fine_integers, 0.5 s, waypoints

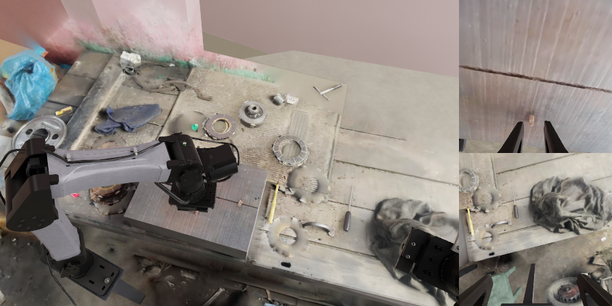R 273 -355 322, 48 1 -88, -1 -100 -2, 92. L 241 97 116, 1 -2 -100, 37 -93 2, 24. Camera 8 -110 861, 47 24 -85, 45 -89 0
27333,-35509,32208,-30313,210,-7694,9200,24070,9681,11583,30651,5888,154,2370

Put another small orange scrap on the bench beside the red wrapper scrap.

27328,-35499,32218,-30310,205,-7697,9200,23993,9844,10283,30954,5949,-251,2394
